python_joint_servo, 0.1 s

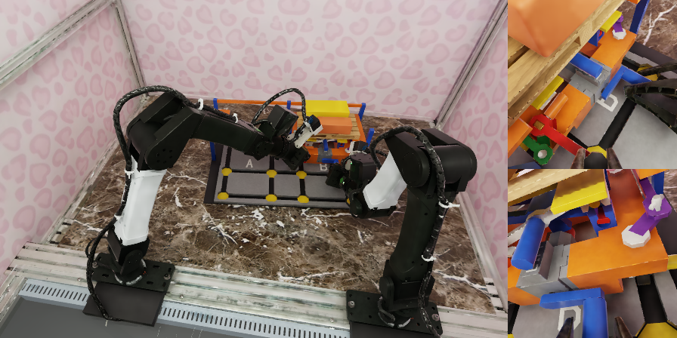R joints 15 109 28 58 1 22, 405 -189 38, 87 25 -42, 10 -93 -35, 29. L joints -43 115 77 2 6 5, 391 -87 94, 49 -60 -64, -78 -63 0, 16. Camera -278 -32 746, 67 10 -74, 15 -99 0
right.servo_j([0.264, 1.911, 0.486, 1.018, 0.011, 0.382])
right.gripper.move(0.029)
left.servo_j([-0.748, 2.010, 1.344, 0.028, 0.105, 0.094])
left.gripper.move(0.016)

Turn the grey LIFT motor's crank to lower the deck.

right.servo_j([0.264, 1.797, 0.415, 0.968, 0.031, 0.384])
right.gripper.move(0.031)
left.servo_j([-0.748, 2.010, 1.344, 0.028, 0.103, 0.094])
left.gripper.move(0.012)
